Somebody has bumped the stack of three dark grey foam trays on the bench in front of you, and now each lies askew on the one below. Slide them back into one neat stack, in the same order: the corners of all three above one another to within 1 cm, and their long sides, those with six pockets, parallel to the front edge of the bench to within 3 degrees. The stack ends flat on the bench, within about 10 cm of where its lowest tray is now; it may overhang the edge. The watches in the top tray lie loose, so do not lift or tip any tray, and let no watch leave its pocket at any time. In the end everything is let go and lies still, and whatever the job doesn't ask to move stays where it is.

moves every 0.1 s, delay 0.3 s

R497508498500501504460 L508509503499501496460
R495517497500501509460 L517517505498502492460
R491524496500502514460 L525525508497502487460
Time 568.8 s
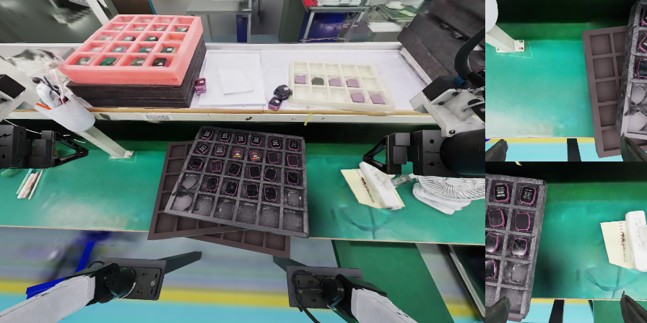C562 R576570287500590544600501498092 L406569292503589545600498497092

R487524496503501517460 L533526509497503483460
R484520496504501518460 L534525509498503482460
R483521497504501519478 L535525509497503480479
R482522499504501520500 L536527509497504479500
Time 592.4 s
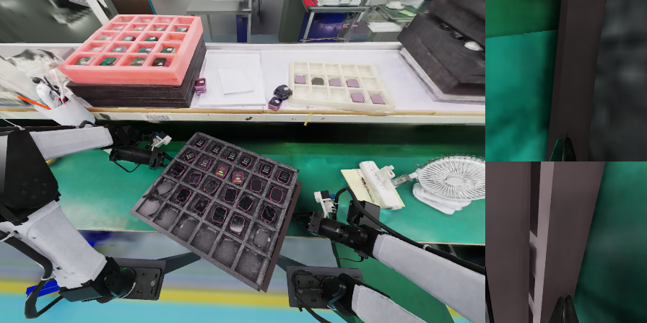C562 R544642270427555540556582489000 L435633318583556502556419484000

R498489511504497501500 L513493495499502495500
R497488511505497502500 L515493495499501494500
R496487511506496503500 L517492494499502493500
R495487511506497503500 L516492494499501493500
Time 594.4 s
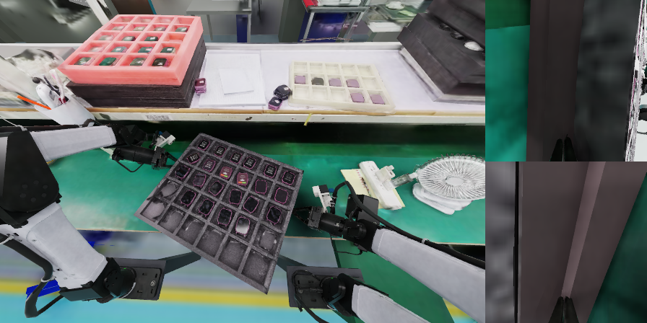C562 R542637273423549540552586495000 L440630316585553499552417482000

R503505499499501497500 L499502499
R502504499 L499502499
R502503499 L499502499
R501502499 L499502499
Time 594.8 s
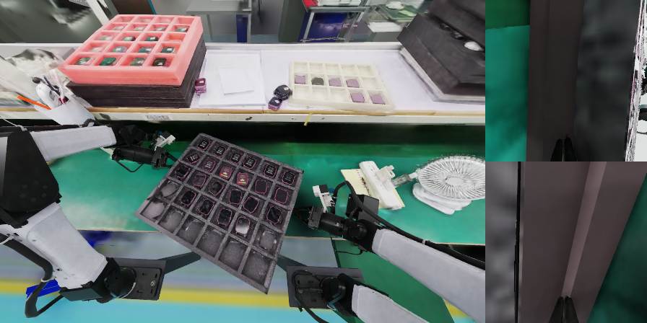C562 R542637273423550541552585495000 L440630316585553499552417482000

L499502499
L499502499
L499502499
L499502499
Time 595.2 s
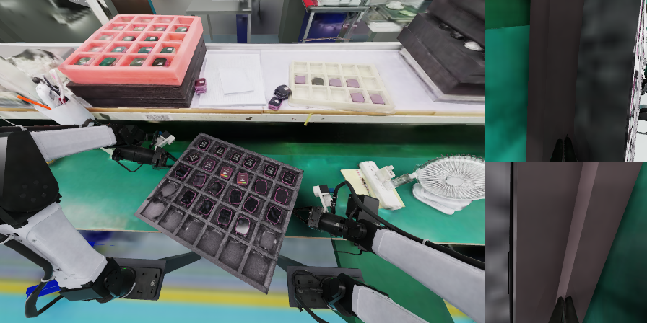C562 R543638274424551541554584494000 L440630316585553499552417482000

L499502499
L499502499
L499502499
L499502499
R501503495498500501500 L487509504499498503500
R502505492497501501500 L476516508499497507500
R508504491497501502500 L469519511499497507500
R512502492497501502500 L464522513498497507500
R516506506499500500500 L466536506498497507500
R518507523503500497500 L472549495499498508500
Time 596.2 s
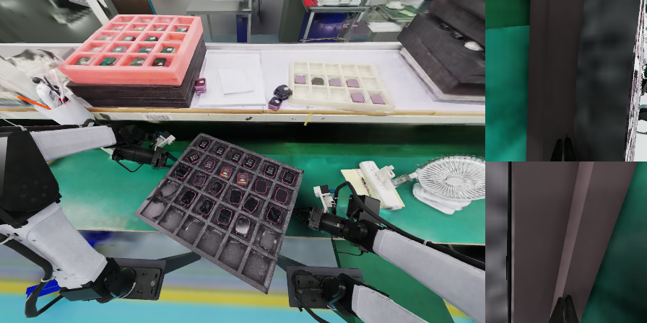C562 R544639272425552541554584492000 L440630316585553499552416483000

R515506523502500497500 L479547490498499508500
R510507524499501497500 L487541487498500509500
R508508526498502497500 L492534491502500510500
R506506522496503499500 L491527493501500509500
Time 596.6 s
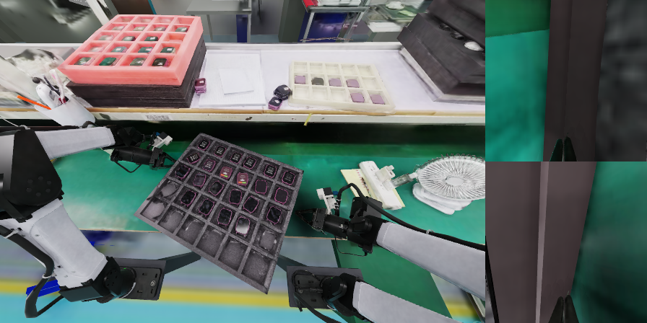C562 R548641274425553540554584489000 L436635316585553501553417483000

R497502513495501502500 L496516493498499507500
R491499508496499503500 L498509497499499505500
R492497508498498503500 L497507498499499505500
R493496507499498504500 L497506499499499503500
